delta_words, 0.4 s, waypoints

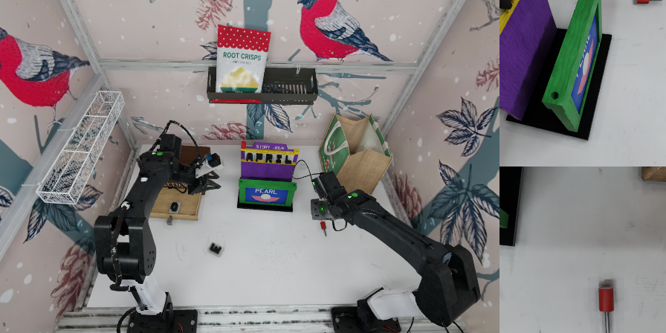R 265 778 447, 6 88 47, 100 -8 2, 25. L -95 699 502, 76 62 21, 19 10 -98, 33. Camera 919, 2 78 63, 100 -2 0

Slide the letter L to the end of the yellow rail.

R left 19 up 45 away 16 tipaway 21 cw 2 tipleft 2 close 1 L right 1 up 37 away 55 ccw 12 tipright 13 close 1
